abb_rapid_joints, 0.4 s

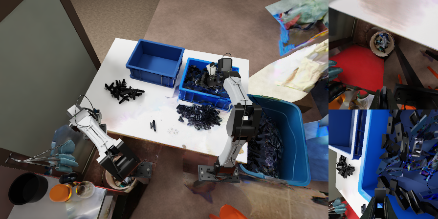R joints 2 111 93 -42 -36 20, 466 -115 157, 38 60 -70, -1 -76 -65, 13. L joints 50 72 58 -72 0 40, 134 390 121, 5 5 -100, 18 -98 -4, 11. Camera -133 43 959, 46 3 -89, 5 -100 -1
T_ROB_R: MoveAbsJ [1.7,110.9,93.0,-42.5,-35.9,20.5], vmax, fine, tool0;
T_ROB_R: g_MoveTo 13.1;
T_ROB_L: MoveAbsJ [50.4,72.1,57.8,-71.6,0.4,39.9], vmax, fine, tool0;
T_ROB_L: g_MoveTo 10.8;

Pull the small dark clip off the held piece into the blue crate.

T_ROB_R: MoveAbsJ [0.5,116.3,95.6,-41.9,-29.3,12.6], vmax, fine, tool0;
T_ROB_R: g_MoveTo 0.0;
T_ROB_L: MoveAbsJ [60.7,76.1,57.1,-71.6,0.4,52.6], vmax, fine, tool0;
T_ROB_L: g_MoveTo 0.0;
